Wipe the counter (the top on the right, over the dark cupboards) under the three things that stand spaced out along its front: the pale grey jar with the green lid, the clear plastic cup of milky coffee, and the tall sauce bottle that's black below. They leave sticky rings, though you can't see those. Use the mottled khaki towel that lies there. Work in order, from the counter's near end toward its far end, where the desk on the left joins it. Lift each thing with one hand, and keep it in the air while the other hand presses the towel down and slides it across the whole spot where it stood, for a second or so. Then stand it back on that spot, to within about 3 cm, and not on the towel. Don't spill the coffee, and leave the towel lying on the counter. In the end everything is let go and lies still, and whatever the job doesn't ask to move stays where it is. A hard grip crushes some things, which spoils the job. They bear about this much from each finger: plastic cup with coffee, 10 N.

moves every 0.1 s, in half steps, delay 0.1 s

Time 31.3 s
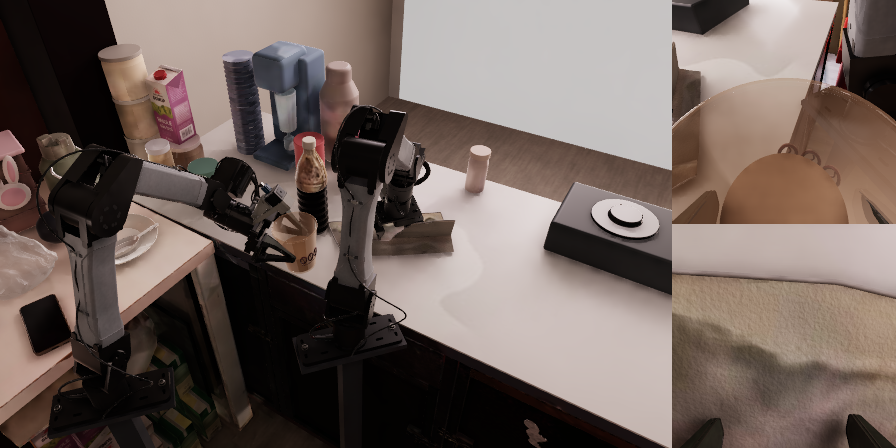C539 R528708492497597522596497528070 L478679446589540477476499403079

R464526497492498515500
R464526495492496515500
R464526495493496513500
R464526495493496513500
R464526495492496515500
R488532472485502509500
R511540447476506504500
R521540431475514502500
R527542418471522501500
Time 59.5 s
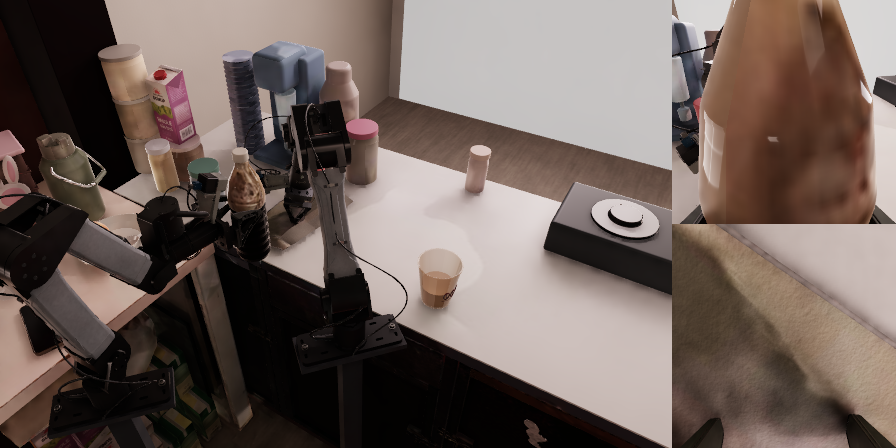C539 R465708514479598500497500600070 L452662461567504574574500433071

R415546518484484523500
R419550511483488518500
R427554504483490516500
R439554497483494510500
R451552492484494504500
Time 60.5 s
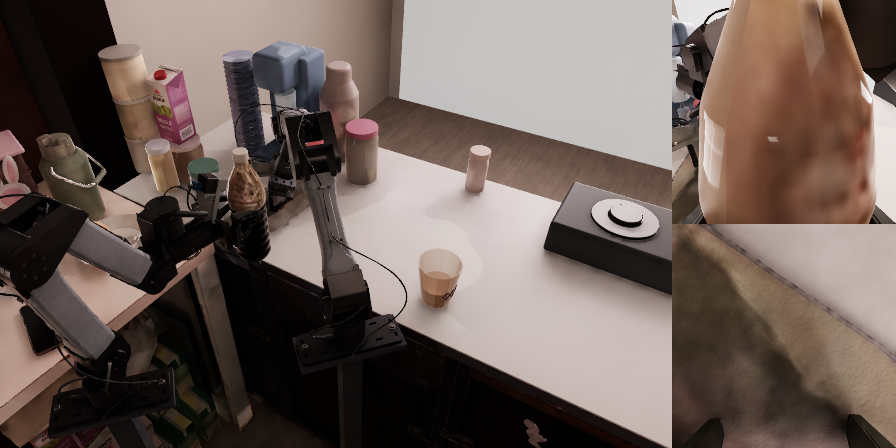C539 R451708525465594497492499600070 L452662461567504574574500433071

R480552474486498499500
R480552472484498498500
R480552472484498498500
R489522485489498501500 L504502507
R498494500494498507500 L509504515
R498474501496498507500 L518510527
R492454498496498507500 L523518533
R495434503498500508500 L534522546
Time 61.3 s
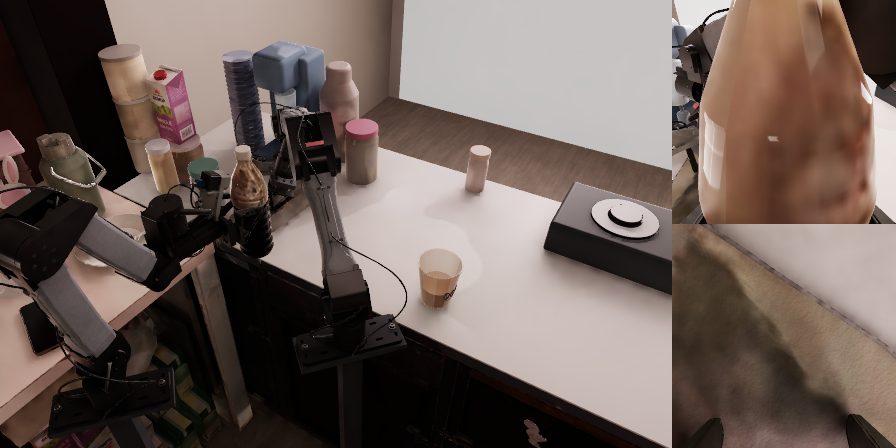C539 R451707524465593495491502600070 L453662464567503574574500433071

R496418507504504509500 L542526554
R502416509506512508500 L554528563
R509410504507520506500 L561528569
R513396507509528504500 L570528573
R517388506510534502500 L574526576500500500490
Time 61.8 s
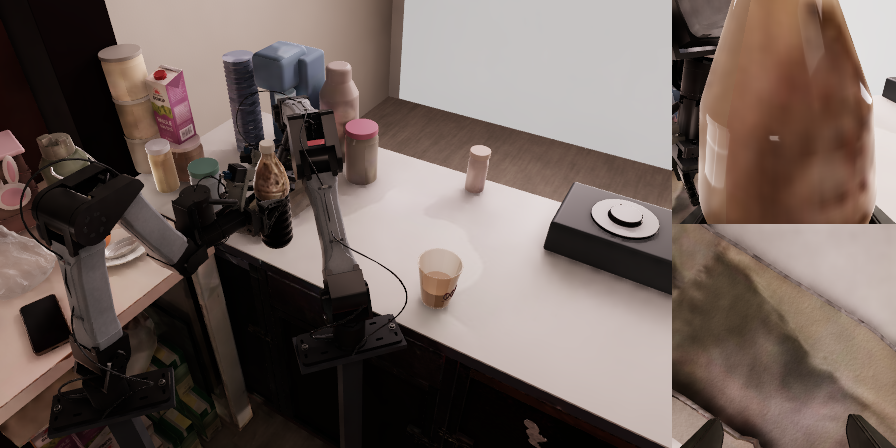C539 R453699524465593494496505600070 L464667477568504573574500432071

R520402503506540500500 L579524573
R523424500502544499500 L579524571
R525442500499548496500 L573526564
R526450502499550496500 L568528558
R524452510501552494500 L552534546
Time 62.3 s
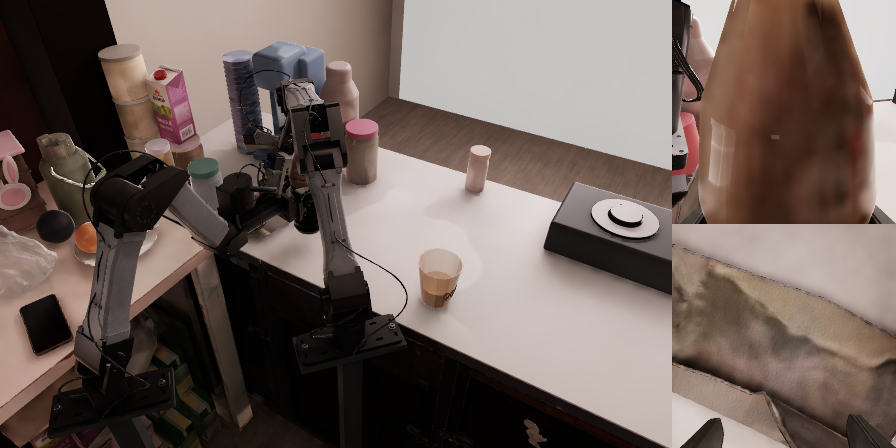C539 R457688525468595503519503598070 L481671493569502573573500431071

R524454510501554494500 L540536537
R522458512503552497500 L522542520
R520462509503552497500 L510542509
R518464509501548496500 L504542501
R518466509501546496500 L504534499
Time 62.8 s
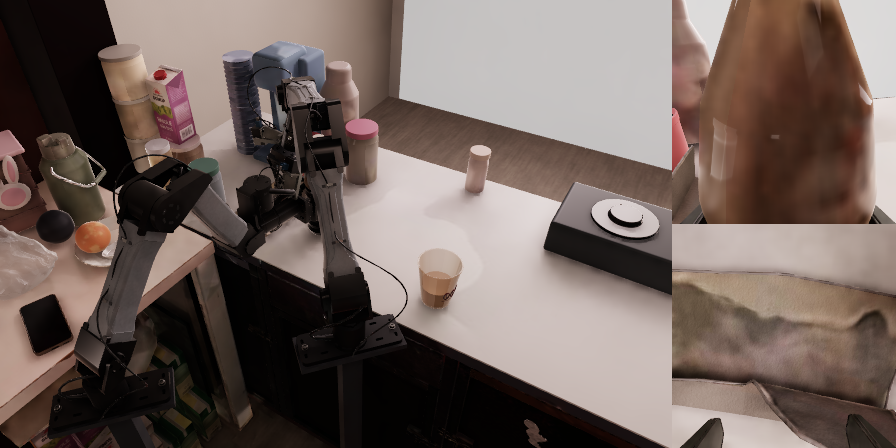C539 R461687527475596510547503588070 L487678499568503573573500432071

R514466510502542499500 L504526499
R512466511502538499500 L504526499
R508468510504532499500 L503524497
R505468512506526500500 L501524496495500503490
R501466511506518501500 L501524496493500504522
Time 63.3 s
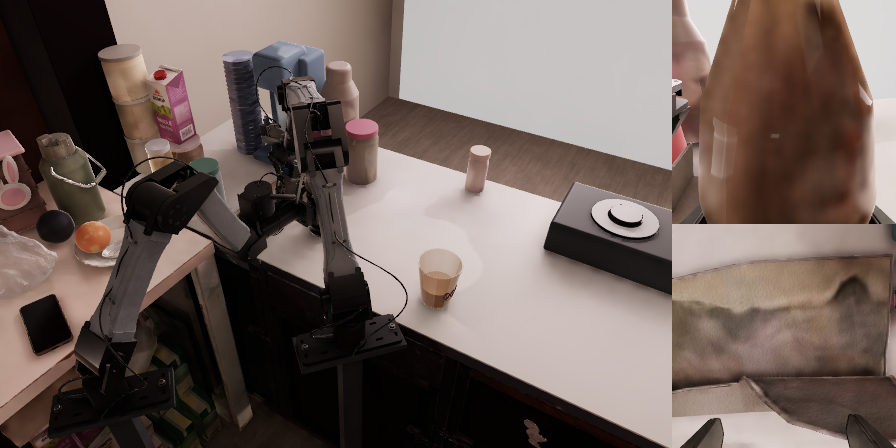C539 R464688528482598512565503576070 L487680500568501573573500432071

R498466508508512502500 L501524494495500505522
R496466509507508504500 L500530494493500504514
R496466507507504504500 L497556487485500511500
R494466507507504504500 L495558486485500511500
R494466507507502504500 L495552488487500509500
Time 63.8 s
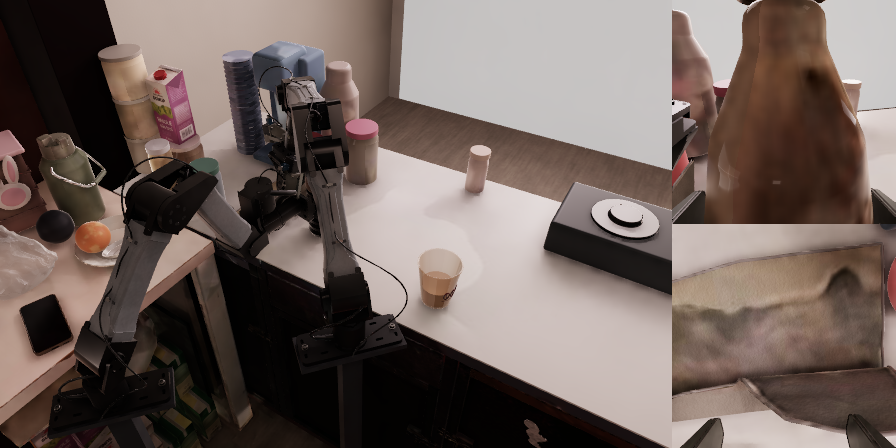C539 R465688528483598512569503572070 L488676500568498573573501432091

R496468507508502502500 L496538491490498506500
R497474503506500501500 L497528495493498504500
R498480500 L499520498
R498490500 L498514500
L498508501
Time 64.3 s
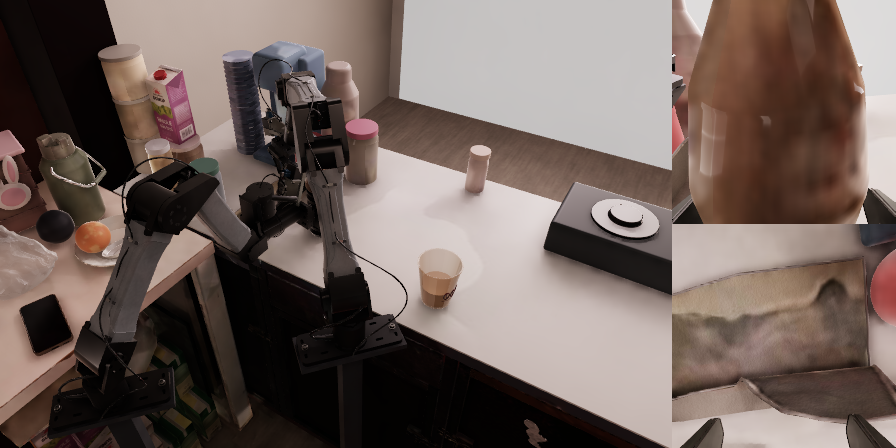C539 R465684529482597516570501571070 L488681499568503573574500432091

L498508500
R499504498 L498508500
L500508500
L500506500
L500504502
L500504502
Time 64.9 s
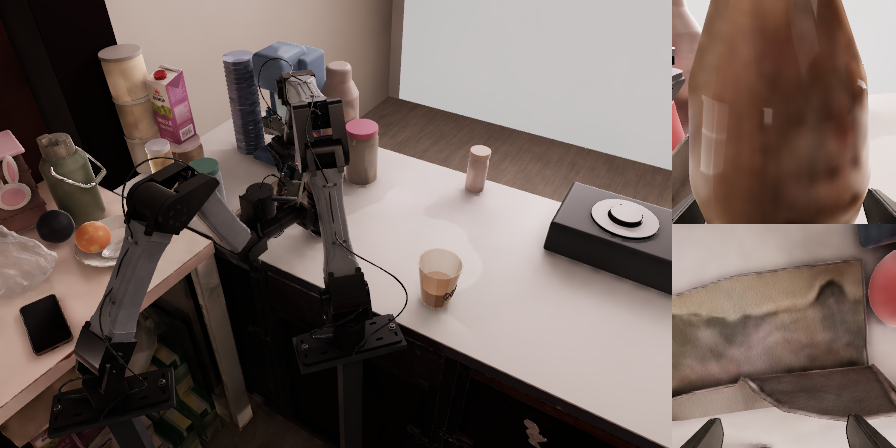C539 R465683529482597516570501571070 L487682499568503574574500432091

hold
hold
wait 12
L493494494
L484492490
L468488471
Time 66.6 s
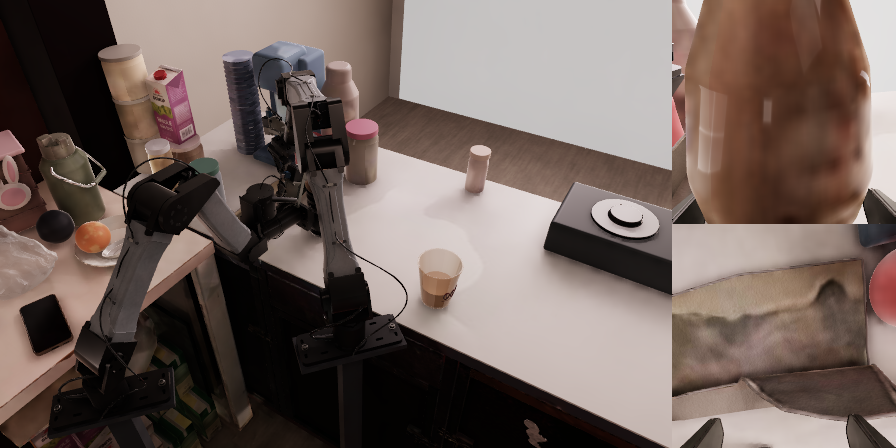C539 R465683529482597516570501571070 L487683499568504574574500432091

L456476454
L438456443505496497500
L426436440510494494500
L411442451507490496500
L402458463502488499500
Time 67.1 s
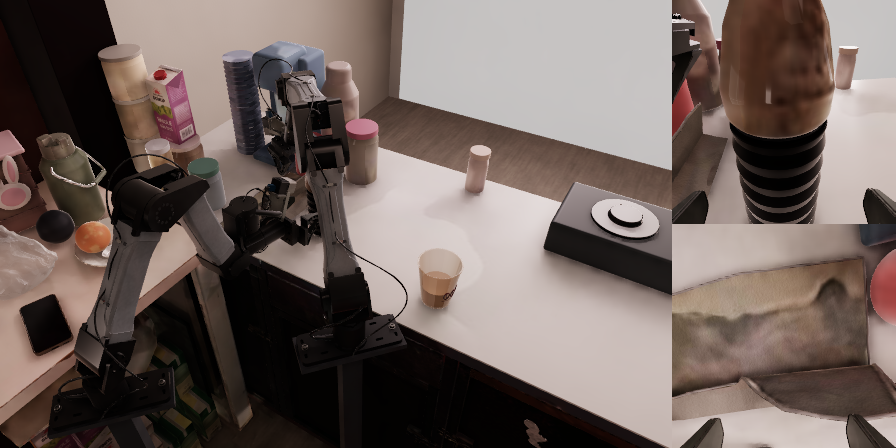C539 R465684529482597516570501571070 L478685488567508574574500433091

L391466481500484502500
L387466490501482502500
L384470502501480502500
L383480508499480504500
L383488516497480505500
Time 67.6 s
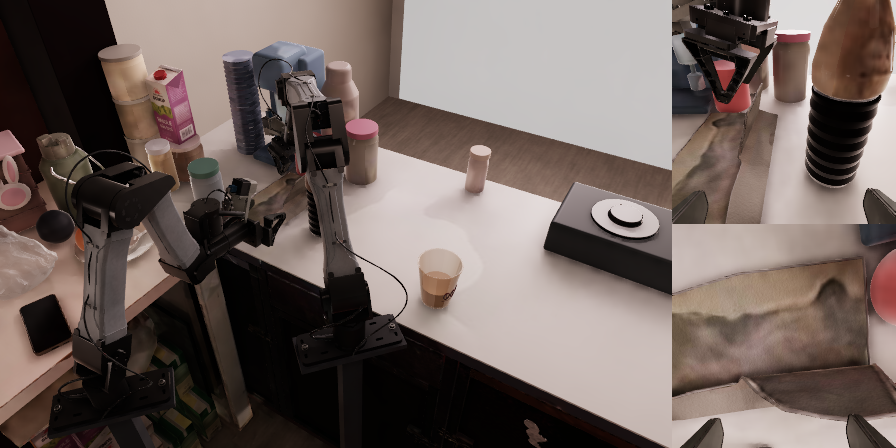C539 R465684529482597516570501571070 L455683486555513582583499445091

L384486520497480505500
L386484525497480505500
L388484528497480505500
L393486531499482506500
L398484536499482504500
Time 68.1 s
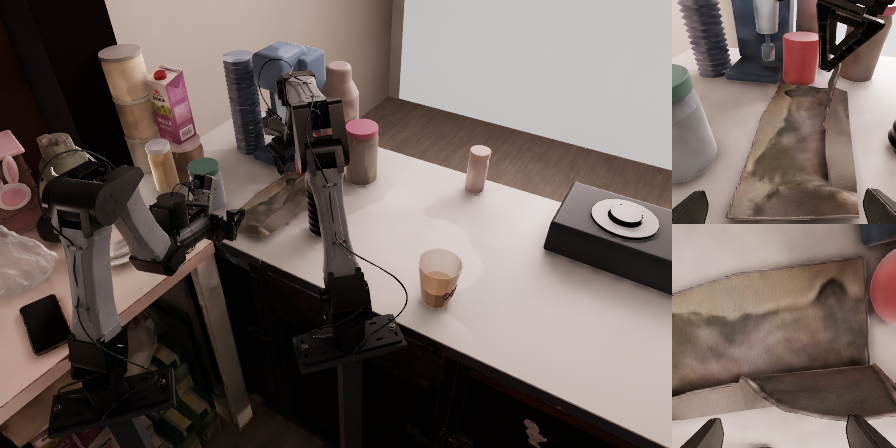C539 R465684529482597516570501571070 L429688492538524589592498462091

L409476541501484504500
L416470547503486503500
L425470545505488503500
L432476541503488503500
L458484527503494503500
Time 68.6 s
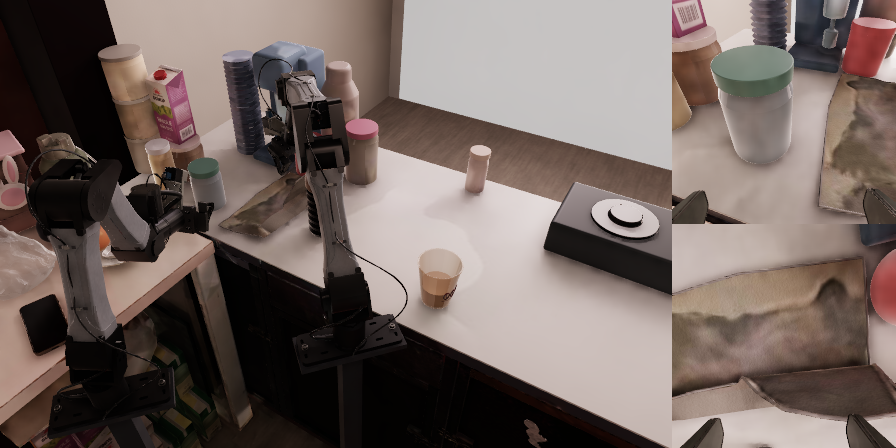C539 R465684529482597516570501571070 L409689499524530592597498476091

L482488514
L496488507503504503500
L499486506505504503500
L498484508506504501500
L496484507506502501500
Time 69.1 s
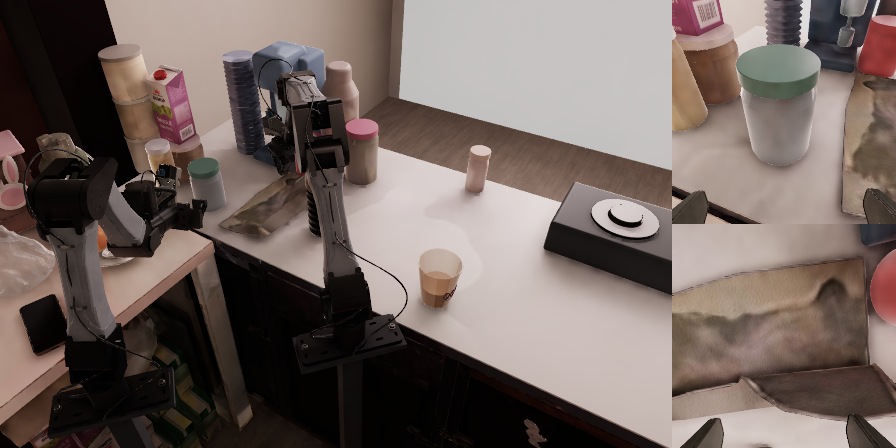C539 R465684529482597516570501571070 L406689501521531593598499478091

L497484505
L499488504
L500490502
L500492502
L500494502
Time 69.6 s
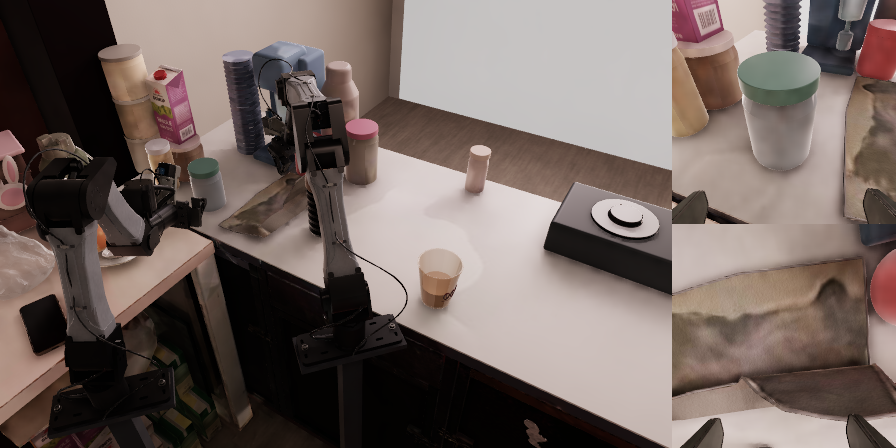C539 R465684529482597516570501571070 L405688502522530593597500477091

L500494500
L500496500
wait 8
L503504521
L506510541
L513526565
L517550572494500500500
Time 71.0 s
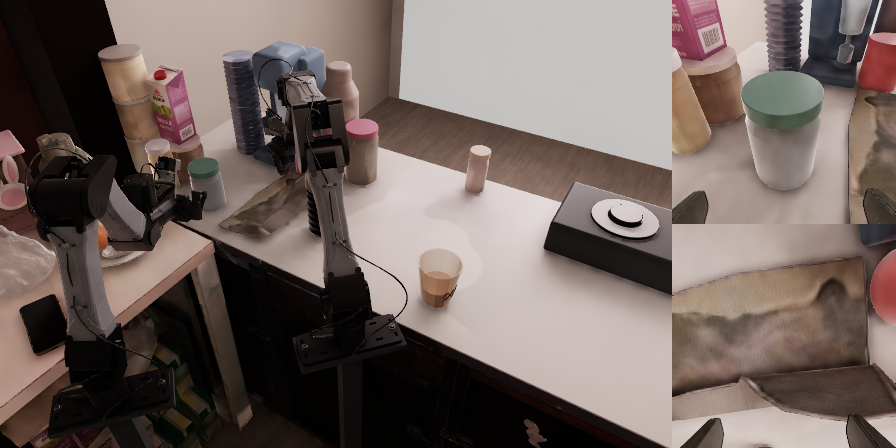C539 R465684529482597516570501571070 L405685507522526594597501477091

L518560575492500500500
L523558574492500500500
L522554567492498500500
L520552561492498500500
L517544548492498500500
